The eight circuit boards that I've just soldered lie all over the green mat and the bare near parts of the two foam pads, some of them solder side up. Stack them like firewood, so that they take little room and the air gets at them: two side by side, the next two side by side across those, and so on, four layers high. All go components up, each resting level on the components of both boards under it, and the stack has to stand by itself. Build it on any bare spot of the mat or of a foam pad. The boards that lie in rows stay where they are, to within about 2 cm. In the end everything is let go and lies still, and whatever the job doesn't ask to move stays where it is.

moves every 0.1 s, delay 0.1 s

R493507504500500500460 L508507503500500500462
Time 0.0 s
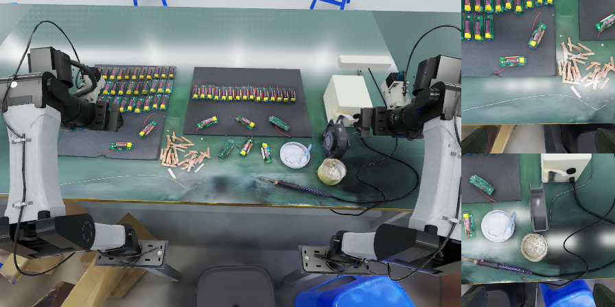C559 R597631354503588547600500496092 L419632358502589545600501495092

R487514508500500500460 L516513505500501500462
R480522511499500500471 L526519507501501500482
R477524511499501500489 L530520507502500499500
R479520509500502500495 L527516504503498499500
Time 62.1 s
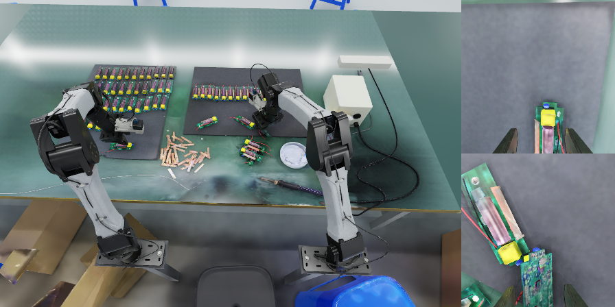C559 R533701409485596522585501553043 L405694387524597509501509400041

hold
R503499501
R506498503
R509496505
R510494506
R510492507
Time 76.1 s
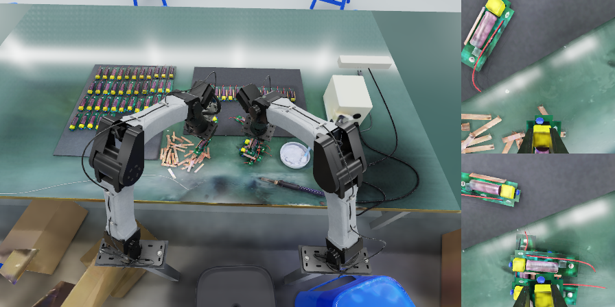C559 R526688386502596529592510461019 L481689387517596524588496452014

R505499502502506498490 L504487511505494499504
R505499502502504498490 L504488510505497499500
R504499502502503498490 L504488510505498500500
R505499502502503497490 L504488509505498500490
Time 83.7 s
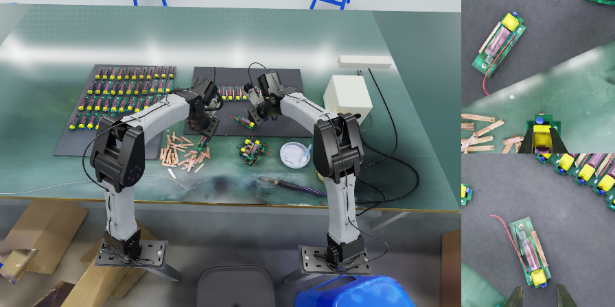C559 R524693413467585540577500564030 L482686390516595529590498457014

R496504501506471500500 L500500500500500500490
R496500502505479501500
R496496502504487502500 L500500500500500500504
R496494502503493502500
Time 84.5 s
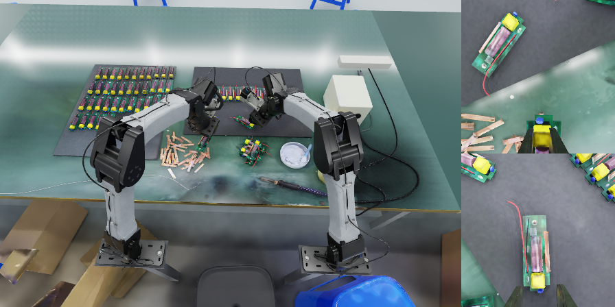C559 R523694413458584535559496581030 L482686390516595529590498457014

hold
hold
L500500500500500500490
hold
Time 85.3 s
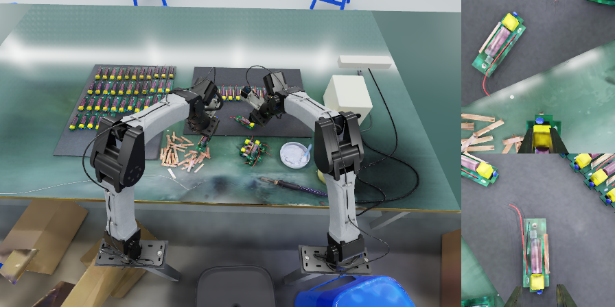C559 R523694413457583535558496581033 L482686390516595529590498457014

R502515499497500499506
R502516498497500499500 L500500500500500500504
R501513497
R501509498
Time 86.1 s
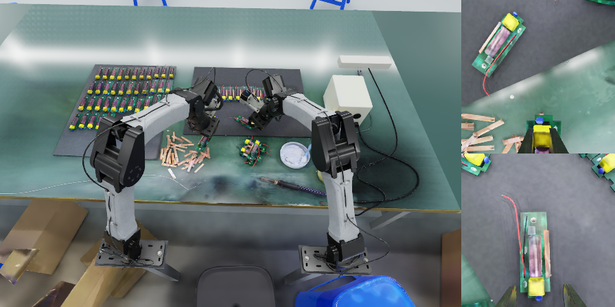C559 R523699413458585532558498581041 L482686390516595529590498457014

R501511497
R501507498
R501503498 L500500500500500500490
R501503498
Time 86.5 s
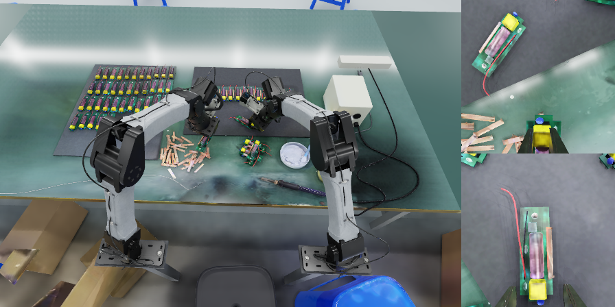C559 R524702413458586530558499581041 L482686390516595529590498457014

R501503498 L500500500500500500504
R501503498
R501503498
R501503498
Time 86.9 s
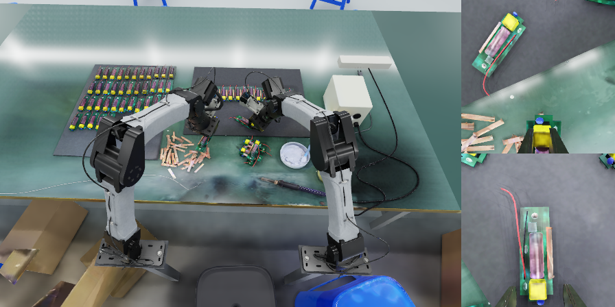C559 R524702413458586530558499581041 L482686390516595529590498457014

R501503498 L500500500500500500490
R501503498
R501503498 L500500500500500500504
R501503498
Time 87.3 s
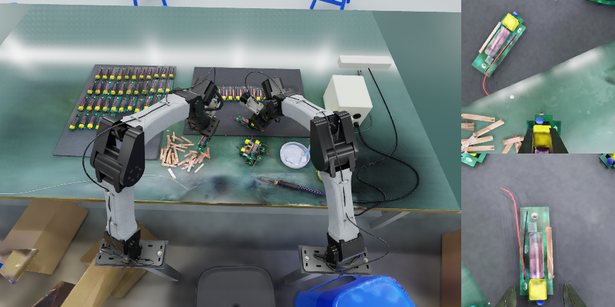C559 R524702413458586530558499581041 L482686390516595529590498457014

R500502499
hold
hold
hold
R500501500500500500467
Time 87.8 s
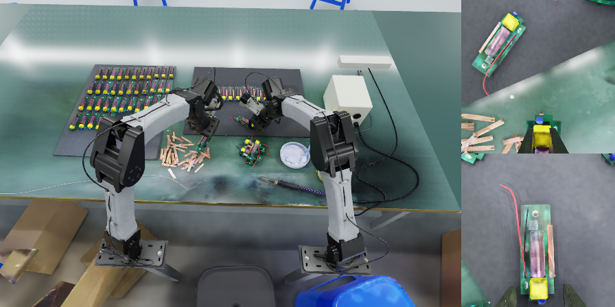C559 R524702412459586530558500581041 L482686390516595529590498457014

R500500500500500500467
R500501500500500500485 L500500500500500500490
R500501499500500500495
R500501499500500500495 L500500500500500500504
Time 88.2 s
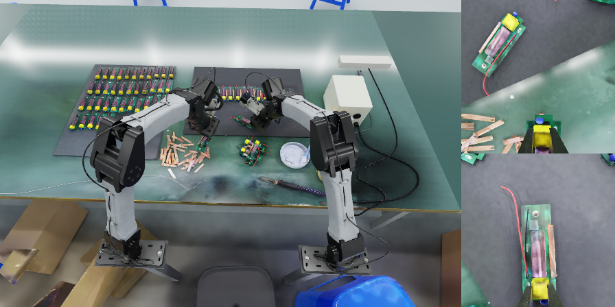C559 R524702412458586530558500581014 L482686390516595529590498457014

R500501499499500500495
R500493500501500500504
R500486502502500501500
R499476503504500501500
R499466504506500502500
R503457502506500502500 L509500500
R507448500506500502500 L519499500
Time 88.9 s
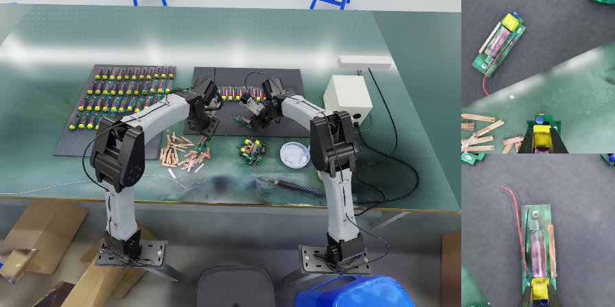C559 R524702412458586530558500581014 L482686390516594529590498457014

R518443496507501502500 L532499499
R526441493507501502500 L538506497
R521452493506500502500 L526514496497499501500
R522461491506500502500 L523516497497498502500
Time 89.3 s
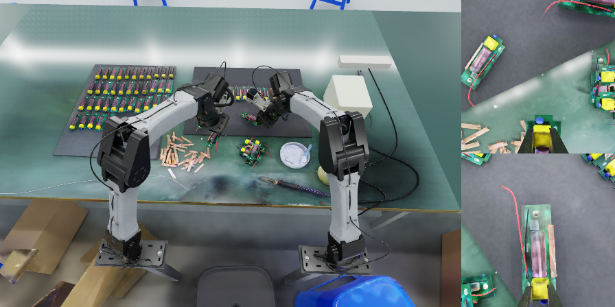C559 R530693410459586532560499580014 L493681390519593531589497454014

R525468486504499501500 L525514499497497502490
R529469484504499501500 L531512499498497502504
R531466487506500501500 L533513497498498502500
R528468487506500501500 L529515497497498502500
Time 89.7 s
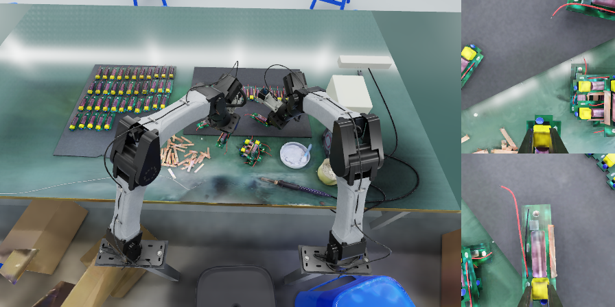C559 R542690405461586532562500578014 L503680389520593530589496454014

R524471487505499501500 L526515499498497502490
R521475489505499501500 L523516499498497503490
R519477489505499501500 L521517499498497503504
R512477492505499501500 L514517499498498503500
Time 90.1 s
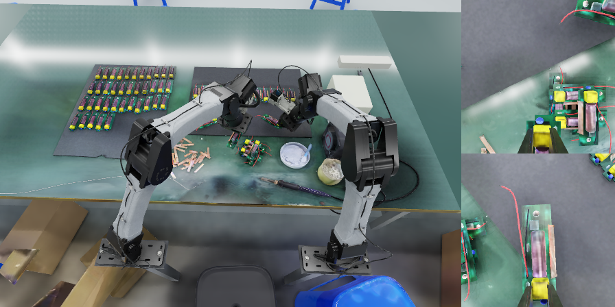C559 R550689401462587532564500577014 L512680389520593530589496455014

R510477494505499501500 L511518499498498503500
R509477495505499501500 L510518499498498503500
R508478496505499501500 L510518499498498503500
R507478496505499501500 L509520498497498503500
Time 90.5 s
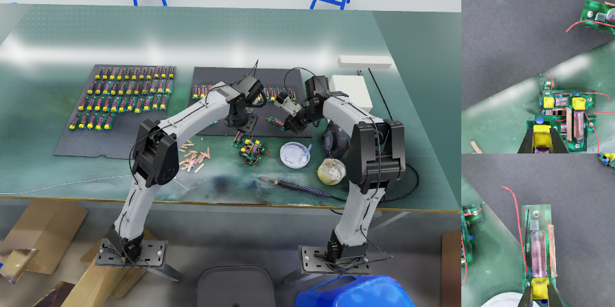C559 R554688399462587532565500576014 L515680389520593531589496455014

R506479496505499501500 L508520498497498503500
R506479496505499501500 L508520499498499503500
R506479497505500501500 L508520498498499503500
R505479497505500501500 L507520498498499503500
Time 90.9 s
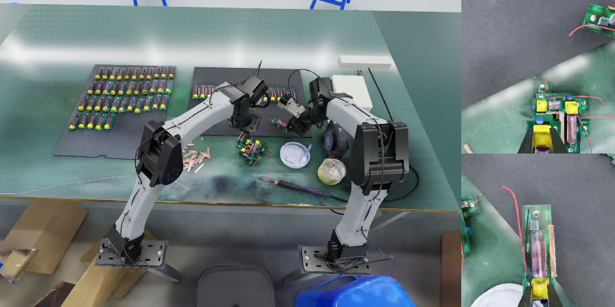C559 R557689398463587532566501576014 L518680389520593531589495456014

R504480498505501501500 L506521498498499503500
R503479499506501501500 L505521498497499504500
R501479501506500501500 L503520498497499504490
R500478502506500501500 L502519499498499503504
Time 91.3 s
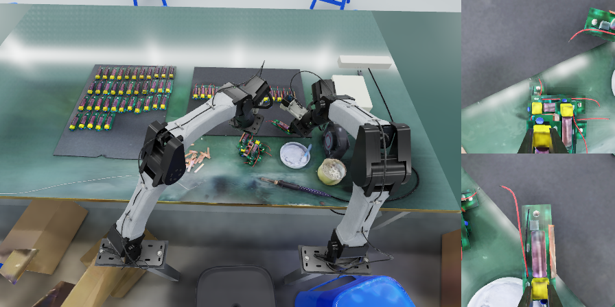C559 R558690396463587532566501575014 L520681389520593530589495455014

R500477503506500501500 L501519499498499503500
R500477503506500501500 L501519498498499503500
R500477503506500501500 L501518498498499503490
R499481502505500501500 L500516499498499503490
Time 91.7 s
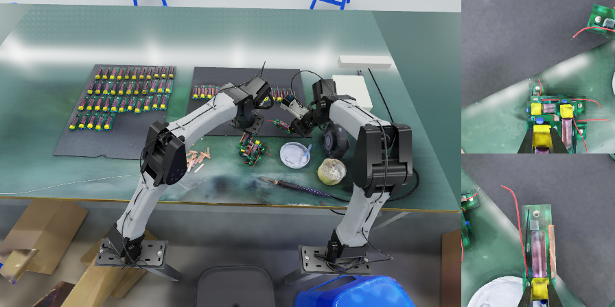C559 R558688396463587533567500575014 L520682389519594530590496456014

R499489502 L500512499499499502504
R499497501 L500506500
hold
hold
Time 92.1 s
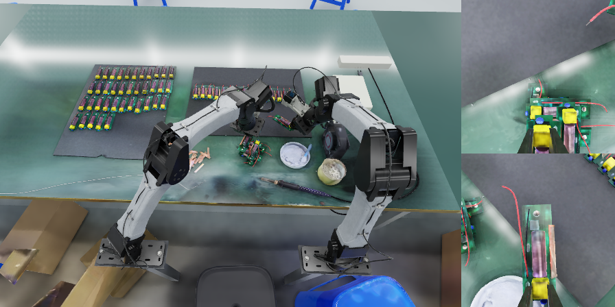C559 R558684397462585536566498575014 L520685389517594529590497457014

L499501499500500500490
hold
L498501498499500501504
L498500499
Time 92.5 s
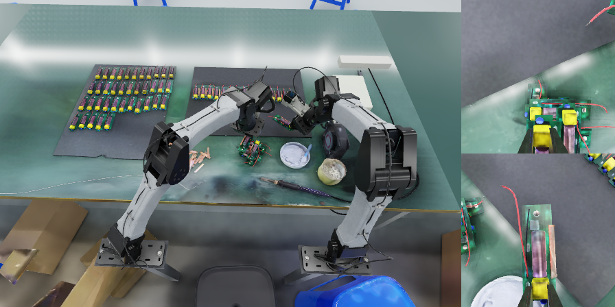C559 R558684397462585536566498575014 L520686389517594529590497457014

L499499499
hold
hold
hold
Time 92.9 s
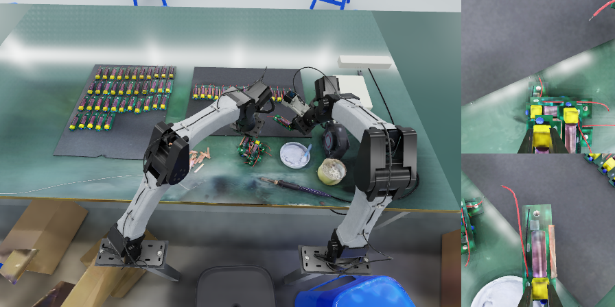C559 R558684397462585536566498575014 L520686388516594528590497457014

L501498501
L501498501
L501498501501500499490
L501503502500500500504
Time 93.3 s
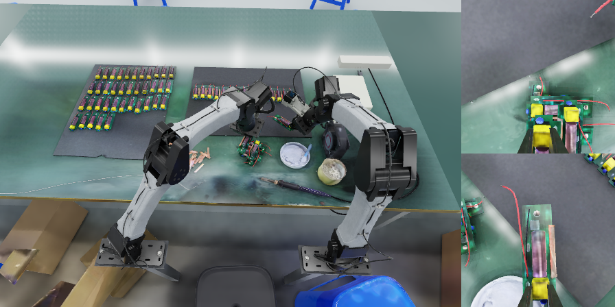C559 R558684397462585536566498575014 L520686388516595528590498457014

L500508502499499501500
L500513502498499502500
L499516501497499502490
L498516500498499502490
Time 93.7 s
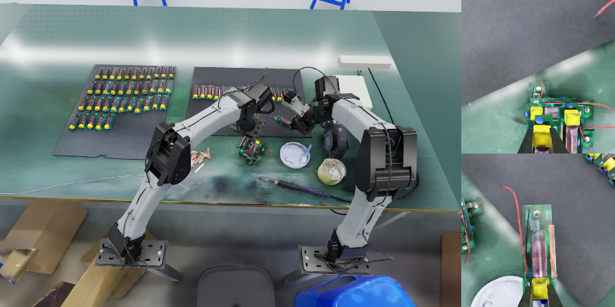C559 R558684397462585536566498575014 L520688389515595527590498457014

L498510500498499502504
L498509500
L498512500
L498513500498500502500
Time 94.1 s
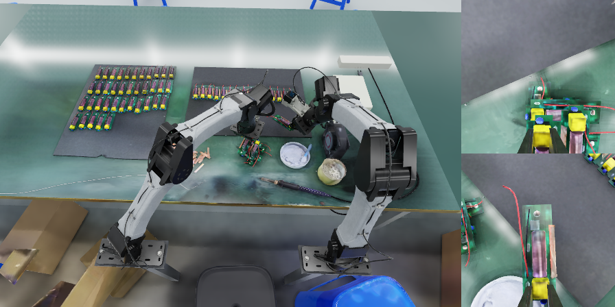C559 R558684397462585536566498575014 L520690388514596526591499458014

L497515499498500502490
L497515498498500502504
L497510499
L497509498
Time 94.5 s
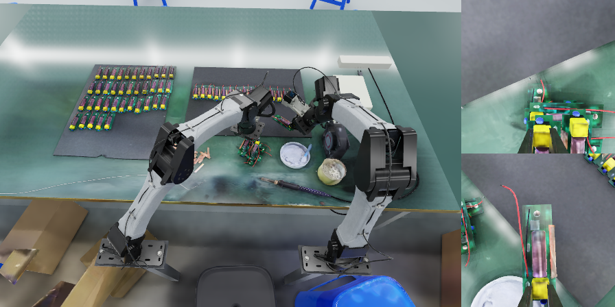C559 R558684397462585536566498575014 L520692389513596526591499458014

L496510498498500502490
L496510498
L496509498498500502504
L496509498
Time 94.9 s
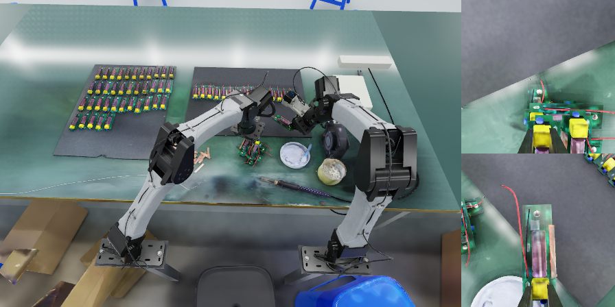C559 R558684397462585536566498575014 L520692389513596526591499458014

L497508498
L498505499
L498502500499500501490
L499500500500500500504
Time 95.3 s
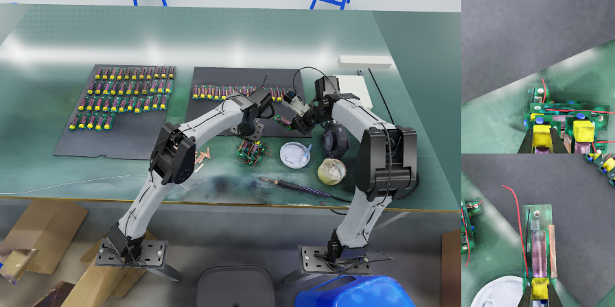C559 R558684397462585536566498575014 L519694388512596524591499458014

R500500500500500500490
L500498501
R500500500500500500504 L500497502501500499490
L501496502
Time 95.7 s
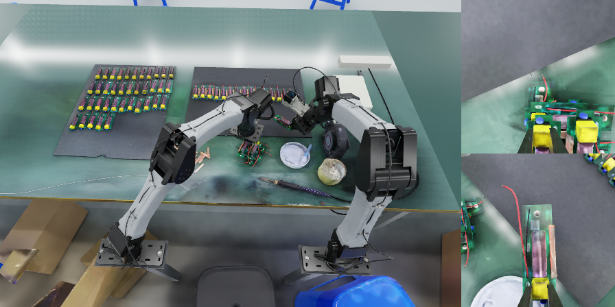C559 R558684397462585536566498575014 L519695388511597523591500458014

L501497501501500499504
R500500500500500500490 L501497501
L500497500
R500500500500500500504 L500497500
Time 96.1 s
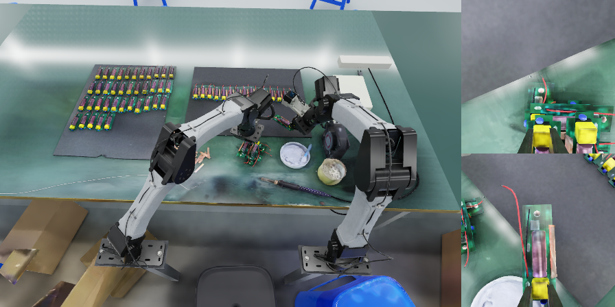C559 R558684397462585536566498575014 L519695388512596524591500458014

L500497500500500500516
L500497500500500500516
R500500500500500500490 L500497500500500500510
L500497500
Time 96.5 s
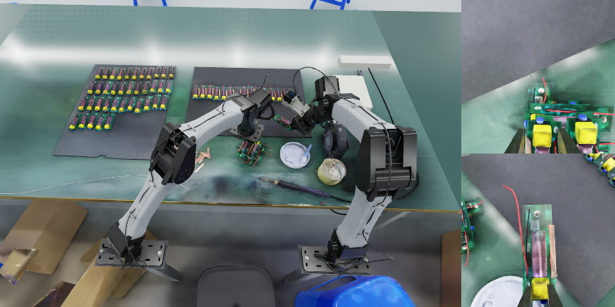C559 R558684397462585536566498575014 L519695388512596524591500458029

R500500500500500500504 L500497500
L500497500
L501490501502500498500
R500500500500500500490 L502483502503500497500
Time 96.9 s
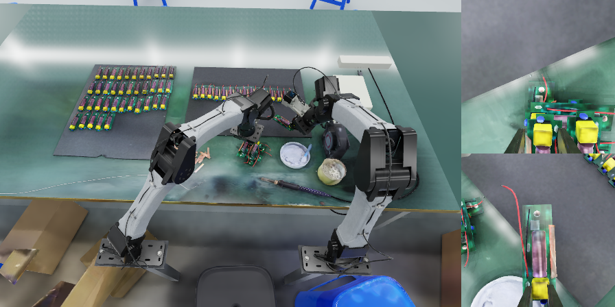C559 R558684397462585536566498575014 L519695388511597524591500458029

L503473502504500496500
R500500500500500500504 L503463503506500494500
R493500498 L496461509506501495500
R487499495500499500500 L489463515505502496500
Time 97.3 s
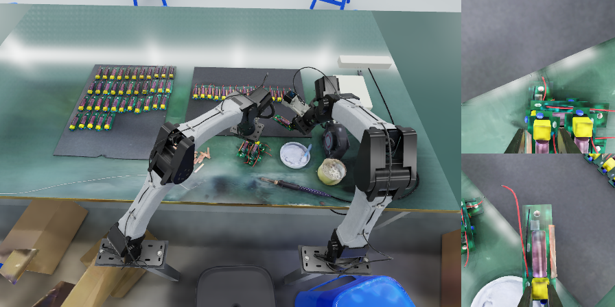C559 R558684397462585536567498575014 L519692388513596525591499458029

R479499491500498500490 L480476522504506497500
R471499487500496500490 L473484530504508497500
R476499486500497499504 L479486524504508497500
R478499484499497499500 L480491519503510497500
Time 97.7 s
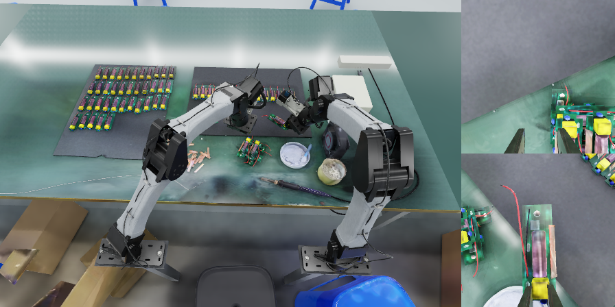C559 R552683397460584536565498576014 L512687396514595529590500456029

R479498483500497498500 L480494519503513497500
R475497482500496498490 L479497519502515497500
R474497481500496498490 L475498521502515498500
R477498483501496499504 L476499521503515498500
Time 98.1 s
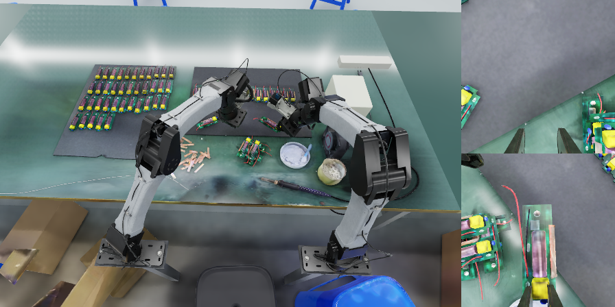C559 R544683394458584534561498579014 L504688403517594529585501448029

R480499483501497498500 L480501518502516498500
R482500484500497498500 L484503514502517498500
R482500484500496498490 L486505515502517497500
R484500485501496498490 L488508514502517497500
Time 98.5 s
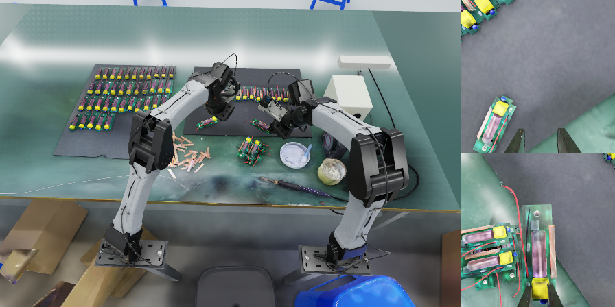C559 R536682391456584533557498582014 L495688411522593531577502437029

R485501486501496498504 L489511512501516498500
R491501487500497498500 L495512507499513498500
R493501488500497498500 L498514506499512498500
R493502489501497498490 L499514507500512498500
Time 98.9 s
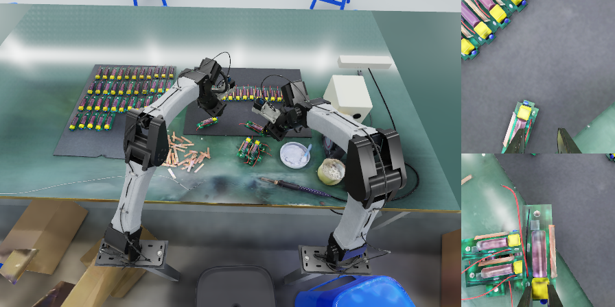C559 R532682389455583532554497584014 L490688415525592530571503429029

R493502488501497498490 L499511506500511498500
R493503488501496498504 L499510508500510498500
R494503488500496498500 L500509508501510497500
R495502489501496498500 L500510506500510497500
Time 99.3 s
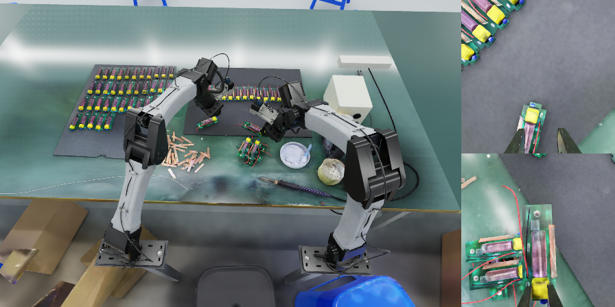C559 R530683389454583531552497585014 L488690417528592529564505423029

R494503489501494498490 L500511505500512498500
R494504489501493498490 L500512506500513498500
R494505488501493498504 L501511504500514498500
R494505488500492499500 L501510504501514497500
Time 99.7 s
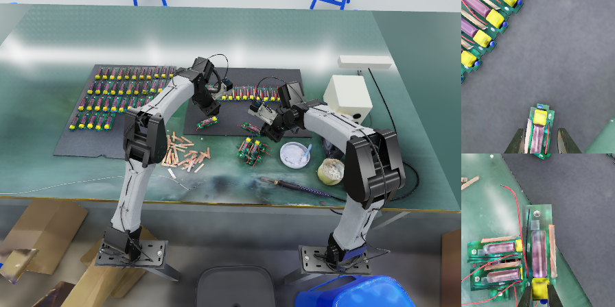C559 R529683388454583531550495587014 L487691418530591527557506418029

R495505489500493499500 L503509502500511497500
R496505489499495499490 L504508501499508497500
R497506489499496499490 L505508501499505497500
R497506490499497499504 L505508501498503497500
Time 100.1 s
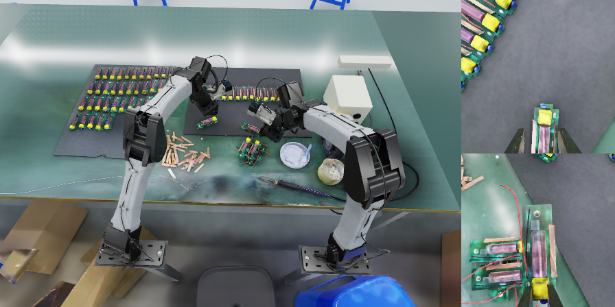C559 R529682388453583531547494588014 L486691419533591526549507413029

R497506489499497499500 L504508501498502497500
R497504491499497499500 L504508501498502497500
R498501495500498500490 L503507500498502498500
R499498498 L502504500
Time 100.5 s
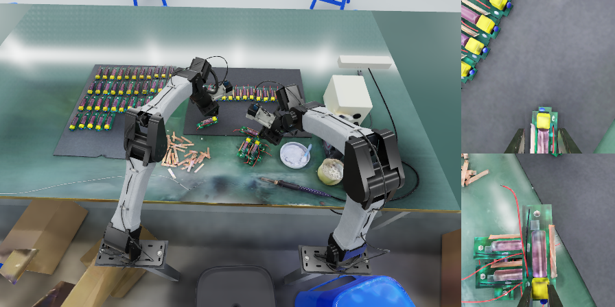C559 R528684386453583528545495589014 L487692419534591524548505413029

R500498498500500500504
R500497499
R500496500
R500498500501500500490
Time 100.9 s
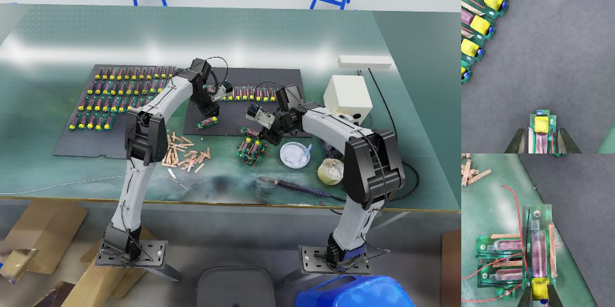C559 R528684385452583528544495590014 L487693419535591523547504412029

hold
R500500500500500500504
hold
hold
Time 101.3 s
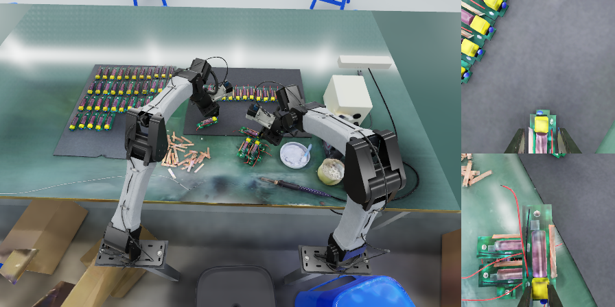C559 R528684385452583528544495590014 L487693419536591523547504412029

R499503500499500499490 L499504501500500500513
R498505499498500499490 L497508502499501501513
R499509499497500499504 L497513501498501501506
R500512500496500498500 L498516499497501501500
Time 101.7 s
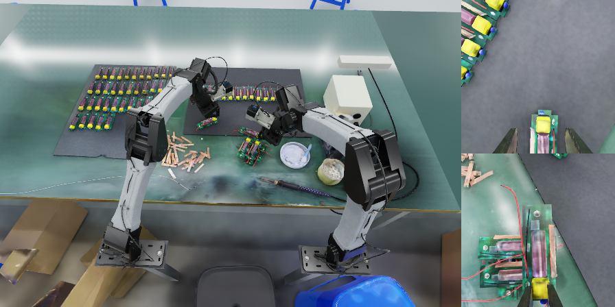C559 R527684385452583528544495590014 L487694419535591523547504412041

R501514500495500498500 L499516497496501501500
R501514501496500498490 L501511498
R500516502496500498490 L501509498
R500518502495500498504 L501508498
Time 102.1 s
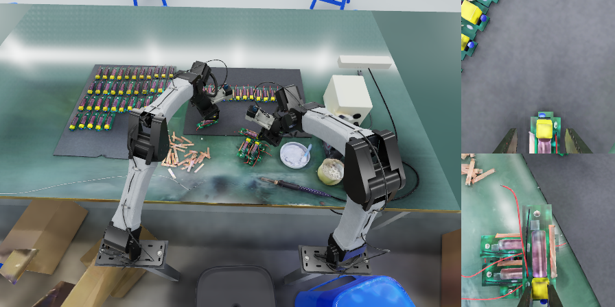C559 R527684384452584527543496590014 L486698419534592521547502412041

R500521502495500498500 L500510497498500501500
R500521502495500498500 L499514495496500501500
R500518502495500498490 L499514494496500501500
R500515502496500498490 L500512495497500501500
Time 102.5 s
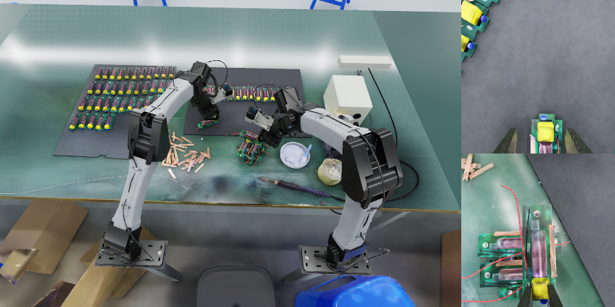C559 R528687384453585525543497590014 L486699419534592520546502411041

R500512502497500499504 L500507496
R500510503497500499500 L500506497
R500511502497500499500 L500506496
R500510502497500499490 L500506497
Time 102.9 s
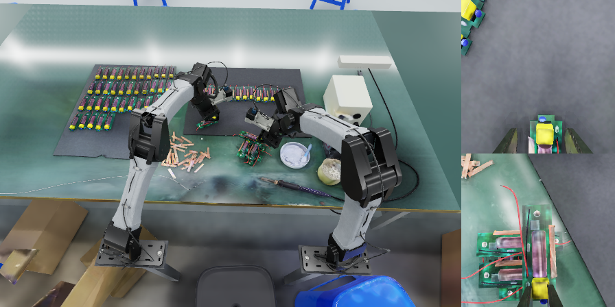C559 R528688384454585524543498590014 L486700419534592520546502411041

R500508502 L500506497
R500503503499500499504 L500506497
R500499503 L500505497
R500499502 L500505497
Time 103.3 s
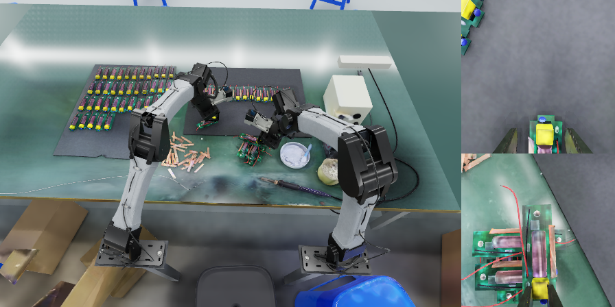C559 R528691384454586522543500590014 L486700419534592520546502411041

R500500501500501500490 L500504497
L500503498
R501501500500501500504
hold
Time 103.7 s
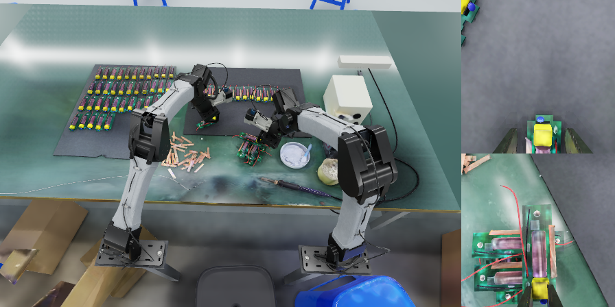C559 R527690384454586522543500590014 L486701419534592519546501411041

hold
R501501500500500500490
R501501500500500500516 L500500500500500500467
R501501500500500500517 L500500500500500500467
